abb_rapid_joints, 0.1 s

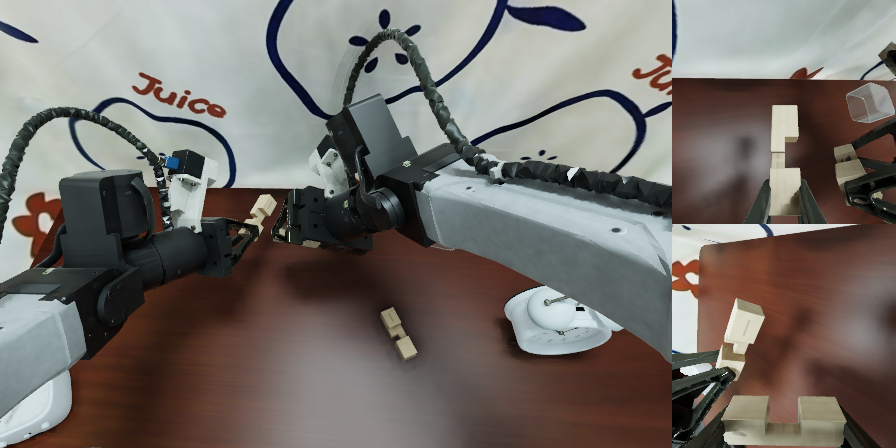R joints 35 104 68 -21 -28 33, 313 86 101, 12 67 -74, 23 -74 -63, 69. L joints 3 69 29 -3 30 -7, 313 160 105, 65 -47 -60, -23 -87 43, 19. Camera 56 2 552, 52 7 -85, 8 -100 -4
T_ROB_R: MoveAbsJ [34.7,103.5,67.9,-21.2,-28.4,33.0], vmax, fine, tool0;
T_ROB_R: g_MoveTo 69.0;
T_ROB_L: MoveAbsJ [2.6,68.9,28.5,-3.1,29.9,-7.1], vmax, fine, tool0;
T_ROB_L: g_MoveTo 19.0;

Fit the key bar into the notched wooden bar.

T_ROB_R: MoveAbsJ [34.5,98.4,62.5,-9.1,-27.5,50.0], vmax, fine, tool0;
T_ROB_R: g_MoveTo 27.5;
T_ROB_L: MoveAbsJ [2.6,69.5,28.6,-2.3,29.3,-7.8], vmax, fine, tool0;
T_ROB_L: g_MoveTo 0.0;
